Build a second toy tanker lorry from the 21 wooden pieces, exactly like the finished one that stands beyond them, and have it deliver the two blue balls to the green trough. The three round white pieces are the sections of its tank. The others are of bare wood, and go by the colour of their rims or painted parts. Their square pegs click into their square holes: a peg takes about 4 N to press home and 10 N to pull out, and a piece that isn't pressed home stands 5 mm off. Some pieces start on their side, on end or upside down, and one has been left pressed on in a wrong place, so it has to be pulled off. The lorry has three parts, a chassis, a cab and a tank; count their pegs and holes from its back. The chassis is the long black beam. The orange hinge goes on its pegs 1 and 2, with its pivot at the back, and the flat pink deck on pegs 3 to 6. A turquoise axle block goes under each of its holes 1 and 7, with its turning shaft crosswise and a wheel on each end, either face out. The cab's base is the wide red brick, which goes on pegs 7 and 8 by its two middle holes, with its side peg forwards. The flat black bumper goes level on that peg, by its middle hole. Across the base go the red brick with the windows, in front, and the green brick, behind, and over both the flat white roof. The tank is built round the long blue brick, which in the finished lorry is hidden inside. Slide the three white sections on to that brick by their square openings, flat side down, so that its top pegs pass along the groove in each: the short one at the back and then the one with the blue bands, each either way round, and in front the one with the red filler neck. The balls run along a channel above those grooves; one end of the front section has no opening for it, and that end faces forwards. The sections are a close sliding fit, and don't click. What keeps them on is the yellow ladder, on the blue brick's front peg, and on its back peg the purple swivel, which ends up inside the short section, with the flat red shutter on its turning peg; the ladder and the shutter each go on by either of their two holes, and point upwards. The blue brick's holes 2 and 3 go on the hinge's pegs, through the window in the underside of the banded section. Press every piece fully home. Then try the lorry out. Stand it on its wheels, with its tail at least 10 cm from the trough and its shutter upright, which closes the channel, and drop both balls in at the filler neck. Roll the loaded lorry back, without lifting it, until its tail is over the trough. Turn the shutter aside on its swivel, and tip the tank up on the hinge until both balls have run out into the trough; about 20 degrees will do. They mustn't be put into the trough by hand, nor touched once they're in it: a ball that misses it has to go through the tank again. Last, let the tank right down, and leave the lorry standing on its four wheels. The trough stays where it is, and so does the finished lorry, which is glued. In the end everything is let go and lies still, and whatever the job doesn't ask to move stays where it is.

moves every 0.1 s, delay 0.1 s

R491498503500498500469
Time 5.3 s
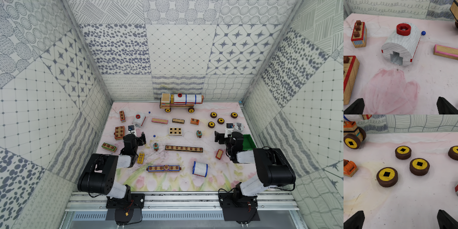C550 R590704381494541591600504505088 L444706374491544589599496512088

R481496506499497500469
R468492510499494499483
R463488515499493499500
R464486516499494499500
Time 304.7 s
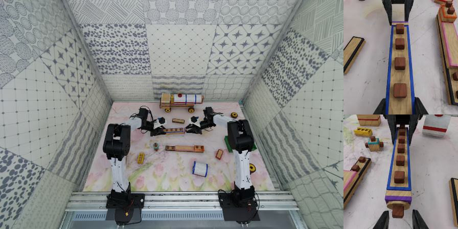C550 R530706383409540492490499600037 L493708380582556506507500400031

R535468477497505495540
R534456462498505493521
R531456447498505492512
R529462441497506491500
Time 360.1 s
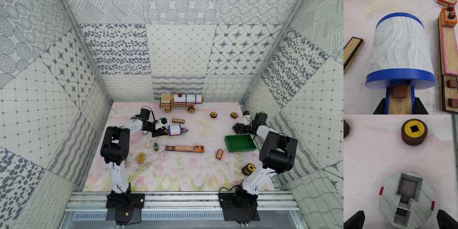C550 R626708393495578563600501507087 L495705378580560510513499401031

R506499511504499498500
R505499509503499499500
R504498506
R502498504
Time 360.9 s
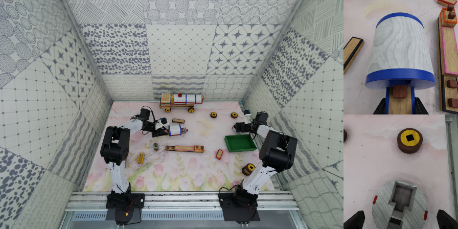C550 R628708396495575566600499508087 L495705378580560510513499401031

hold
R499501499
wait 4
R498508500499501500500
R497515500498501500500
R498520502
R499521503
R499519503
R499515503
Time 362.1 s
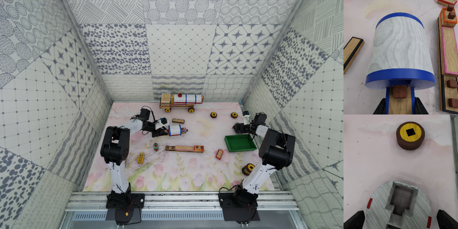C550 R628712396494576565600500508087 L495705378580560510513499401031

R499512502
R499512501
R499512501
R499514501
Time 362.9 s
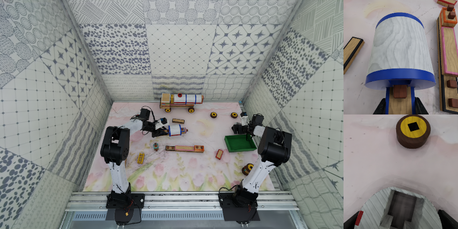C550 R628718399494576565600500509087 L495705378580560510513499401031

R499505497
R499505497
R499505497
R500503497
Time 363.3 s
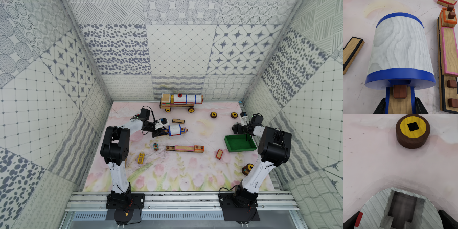C550 R628718398495576565600500508087 L495705378580560510513499401031

R501502498
hold
hold
hold
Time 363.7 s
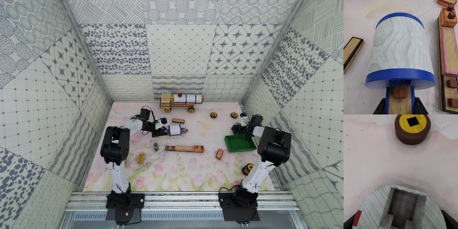C550 R628719398496576564600499507087 L495705378580560510513499401031

hold
R500499500500500500460
R500499500500500500460
R500500500500500500460
R500499500500500500460
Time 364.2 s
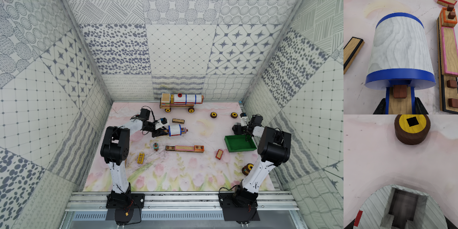C550 R628719398496577564600499507076 L495705378580560510513499401031

R500499500500500500460
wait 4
R500489500502500499490
R500479500504500498490
R495465499499504503490
R490450499495508508490
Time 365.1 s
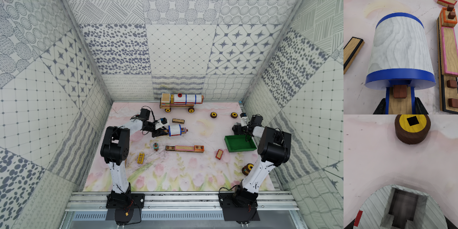C550 R627718397496577563600500506076 L495705378580560510513499401031

R481443501491511513490
R474443500489513515490
R466456492485514518490
R462468485481515519490
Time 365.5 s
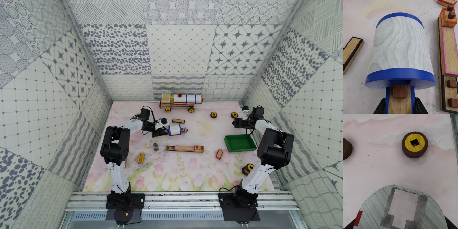C550 R622704400493580559599510497076 L495705378580560510513499401031

R460475482480516520490
R459476483480516519490
R458480483480516519490
R456483484480516520490
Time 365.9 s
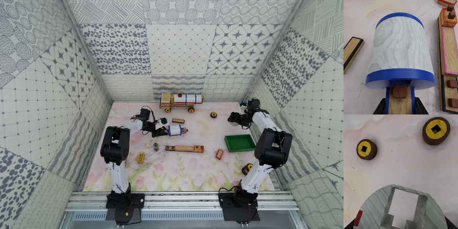C550 R609694397485588545594527479076 L495705378580560510513499401031

R454490484480516521490
R452494484479516522490
R451494484479516522490
R450492486480516521490
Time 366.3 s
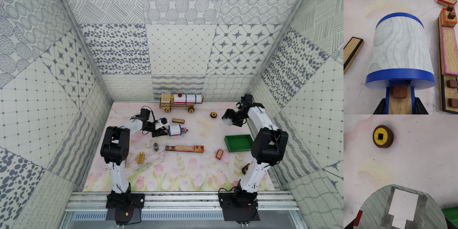C550 R597692395476591534585536463076 L495705378580560510513499401031

R449492487480516521490
R449493487480516521490
R464495490485512516490
R464496490485512516490
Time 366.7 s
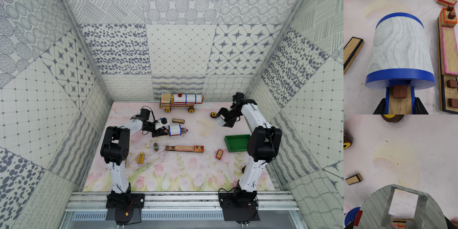C550 R581691392463591521571542443076 L495705378580560510513499401031

R461495491485513517490
R468495494488510514490
R462496493487510516490
R459497493486511517490
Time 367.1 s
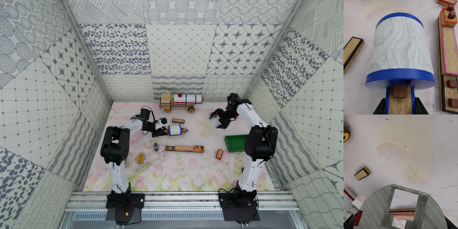C550 R574691390456588515560542432076 L495705378580560510513499401031

R467497495488509514490
R462500494487509516490
R459504494486511517490
R467504495488509514490
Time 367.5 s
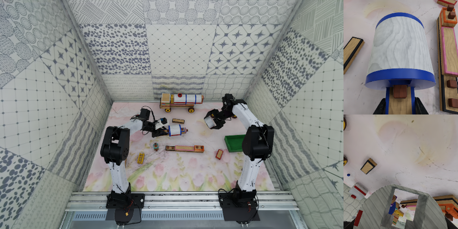C550 R564691389446584511548541422076 L495705378580560510513499401031

R462506494487510516490
R459506496486511517490
R467506496488509515490
R464507496488509515490
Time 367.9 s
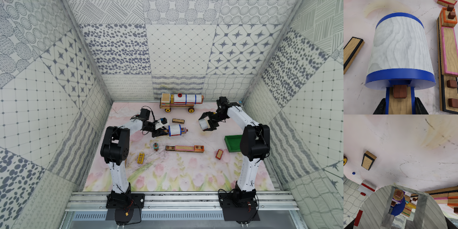C550 R554695386438578507535536413076 L495705378580560510513499401031

R465508498489509516490
R467510497489509515490
R469508498490507514490
R474505501492506512490
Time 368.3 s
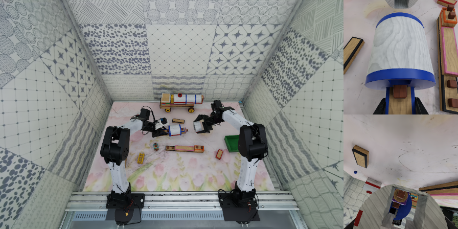C550 R545699384430571505523529407076 L495705378580560510513499401031

R478505501494505511490
R482505500494504509490
R485504499495503508490
R486501499497501506490
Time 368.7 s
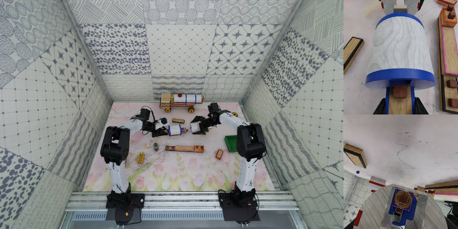C550 R539702385426567506515525404076 L495705378580560510513499401031

R487501498498500505490
R486501497498499504490
R486502496498499504490
R487503496498499503490
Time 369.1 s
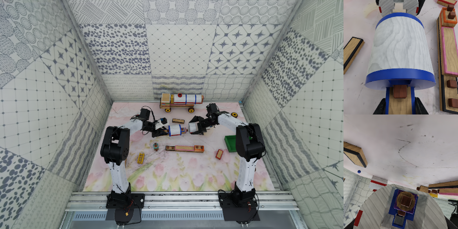C550 R536702385424565507513525404076 L495705378580560510513499401031

R491503496498499503490
R494502497498499503490
R496502498499499502490
R497501497498498502490
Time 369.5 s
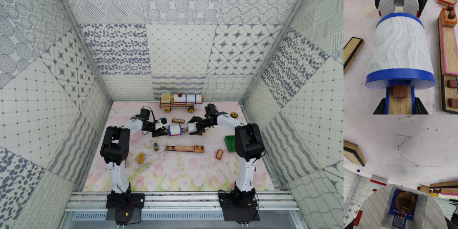C550 R534702385424564507512525404076 L495705378580560510513499401031

R497501497498498502490
R497501497498498502490
R497500497
R497498498
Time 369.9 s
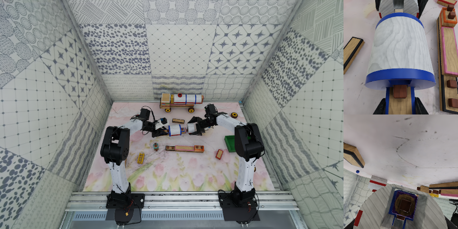C550 R534704384423564506513524404076 L495705378580560510513499401031

R498497499
R498498499
R499498500
R499498501
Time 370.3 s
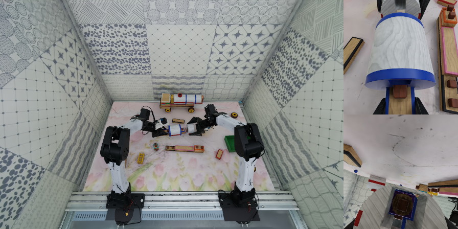C550 R534704383423563504513522403076 L495705378580560510513499401031

R500498502
R500498502
hold
hold
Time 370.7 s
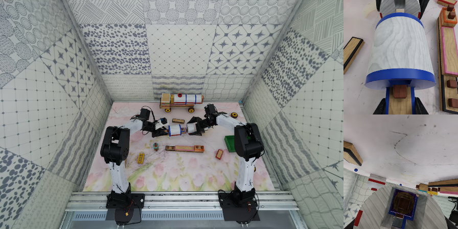C550 R534703384422563504514523404076 L495705378580560510513499401031

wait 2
R499501500
R497502499501501500490
R497502499
R498502499
R499503499
R500503499
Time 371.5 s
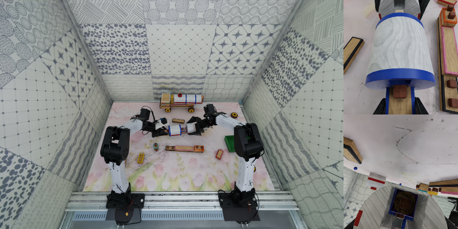C550 R532703384422563505514525404076 L495705378580560510513499401031

R497501498
R495499499
R494498500
R495498500
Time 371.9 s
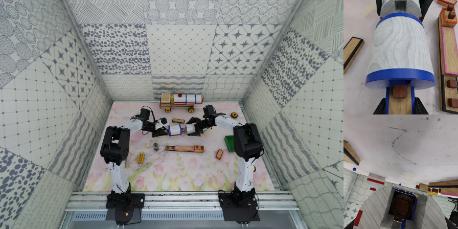C550 R531704383422563504514523404076 L495705378579560510513499401031

R496498500
R497498500
R497498500
R497497500
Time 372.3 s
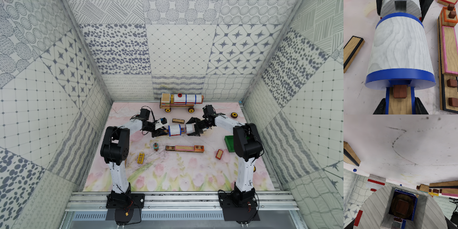C550 R531704383422563505513523404076 L495705378579560510513499401031

R497497500
R497497500
R498497499
R498496499
R498496499 L502499500
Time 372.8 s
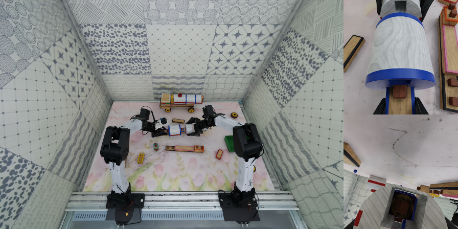C550 R531705384423563505512523404076 L494706378579561510514499401031

R498496499 L502499500
R499496499 L502498500
R499496499 L502499500
R499496499 L502499500
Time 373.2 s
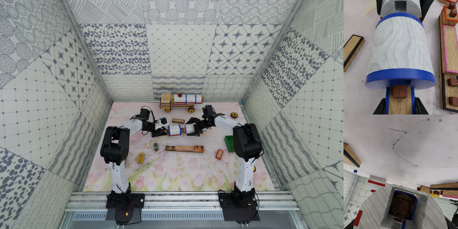C550 R531704383423564506513524404076 L494706378579561510514499401031

R499497499 L502499500
hold
R503500501
R505501502 L498500502
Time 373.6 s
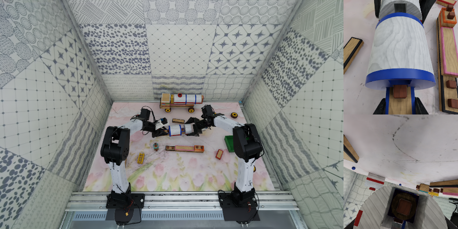C550 R529703383422563505514525404076 L495705377580560510513499401031

R505501502 L498500502
R498501500498501501490 L499500501
R492500499498502501490 L500499501
R488500498
R487500499499500499490
R488501499
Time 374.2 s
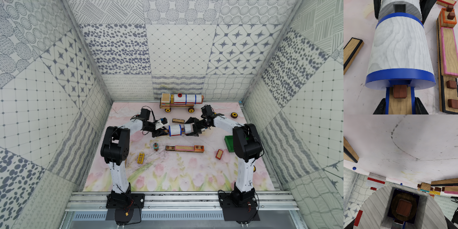C550 R527703382422562505512523404076 L495705377580560510512499401031

R489501500500499499490
R489501500
R489501500500499500490
R488501500
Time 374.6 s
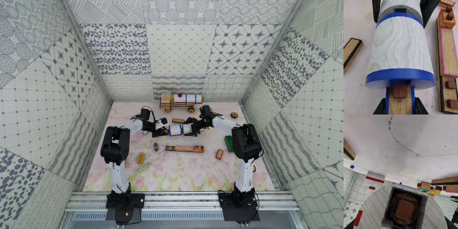C550 R526703382422562505513523404076 L495705377580559509512499401031

R487502501499500501490 L500500502
R486502501 L500500502
R488502501
R490502501
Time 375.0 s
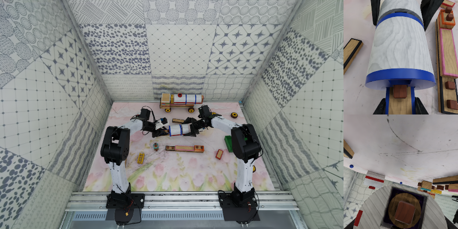C550 R524702382421562505512523403076 L496705377580559509512499401031

R492502501 L499500502
R492503501
R493503501
R495502501
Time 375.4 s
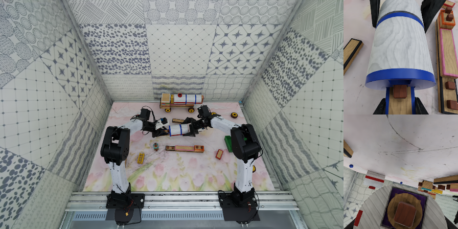C550 R522702382421562505512523403076 L496705377580559509512499401031

R497502501
hold
hold
hold
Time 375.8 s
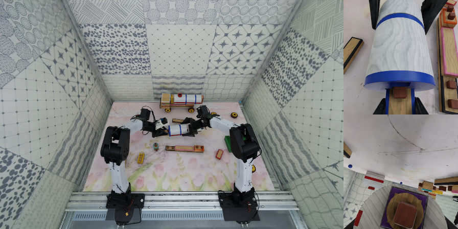C550 R522703382421562504513523403076 L495705378579560510513499401031

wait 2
L500500500
R500500499 L500500500500499500490
R500501499500500500514
R500501499500500500512
R501501499499500500512
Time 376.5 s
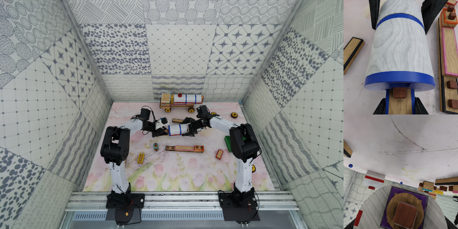C550 R521703382421561504513523404081 L495705378579560511514499401031

R504503501 L501500497
R507504503500502497500 L502499497
R507504503500502497500 L502499497
R506504502500502497500 L501499497
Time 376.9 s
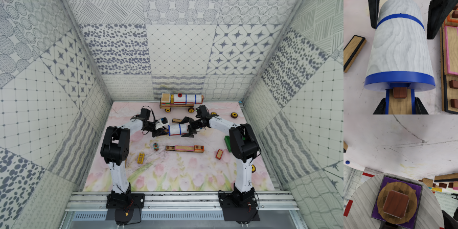C550 R520702381420560503514523404087 L495706378578561511515500401031

R505504501500502497500 L501499497
R504504501500502497500 L501499497
R504503501 L501499497
R503502501 L501499497
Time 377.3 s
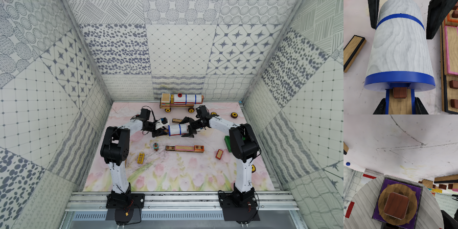C550 R520703381421561504514523404087 L495706378578561512515500401031

R502501500 L501499498
L501499498
L501499498
L501499499
